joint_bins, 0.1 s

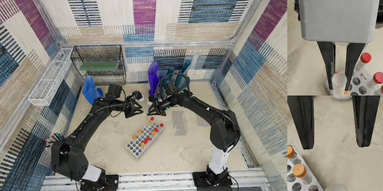R joints 28 108 89 -42 -57 -53, 316 25 200, -17 86 -48, 98 16 -6, 14. L joints -19 85 76 -43 45 41, 311 72 248, 17 -81 -56, -97 -22 4, 28. Camera -107 58 887, 63 -1 -78, -3 -100 -1

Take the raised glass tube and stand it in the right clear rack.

122 119 117 133 129 131 28 126 126 127 128 123 123 79
